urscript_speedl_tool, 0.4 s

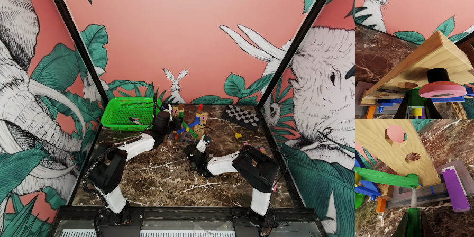R 103 807 477, 0 44 90, 83 50 -25, 15. L 17 683 560, 54 39 75, 75 -62 -21, 20. Camera 879, 1 77 64, 100 -1 0

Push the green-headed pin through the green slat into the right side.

speedl(in_tool([0.000, 0.002, -0.002, -0.02, -0.01, 0.02]), a=5) # right
rq_move(255) # right
speedl(in_tool([0.000, 0.000, 0.000, 0.00, 0.00, 0.00]), a=5) # left
rq_move(255) # left
